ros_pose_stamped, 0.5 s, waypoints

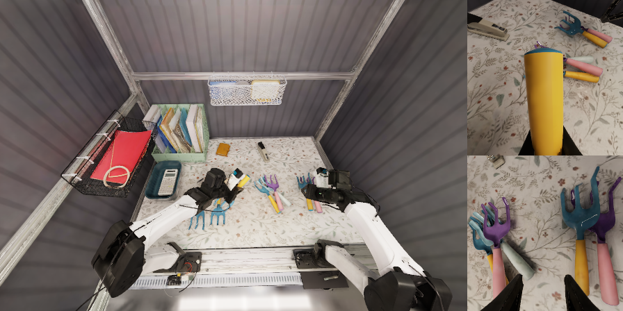R 260 -307 118, 52 15 -84, -14 -96 -26, 42. L 273 28 148, 38 -72 -57, -85 -52 9, 20. Camera -50 59 796, 63 -1 -78, -2 -100 -1
right_pose: {position: {x: 0.2603, y: -0.3068, z: 0.1182}, orientation: {x: -0.954, y: 0.101, z: -0.261, w: 0.108}}
right_gripper: {position: 0.0425}
left_pose: {position: {x: 0.2731, y: 0.0285, z: 0.1484}, orientation: {x: 0.783, y: -0.416, z: 0.383, w: 0.259}}
left_gripper: {position: 0.0196}

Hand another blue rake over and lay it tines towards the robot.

right_pose: {position: {x: 0.2298, y: -0.3423, z: 0.0792}, orientation: {x: -0.985, y: 0.055, z: -0.165, w: -0.008}}
right_gripper: {position: 0.0416}
left_pose: {position: {x: 0.2869, y: 0.0487, z: 0.0974}, orientation: {x: 0.973, y: -0.022, z: 0.184, w: 0.136}}
left_gripper: {position: 0.0039}
